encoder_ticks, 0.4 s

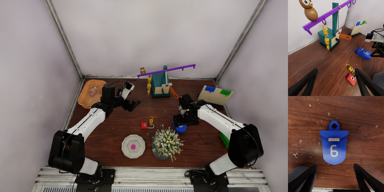R joints 24 89 64 -56 6 16, 277 -192 83, 15 -2 -99, 11 -99 3, 85. L joints -14 82 55 -3 33 14, 378 114 207, 57 -70 -43, -76 -65 6, 90. Camera -147 63 894, 62 -1 -79, 0 -100 2
2323,3063,2774,1410,2112,2226,85,1891,2986,2676,2010,2418,2211,90

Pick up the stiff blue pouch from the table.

2317,3058,2755,1424,2090,2223,86,1891,2986,2676,2010,2418,2211,90
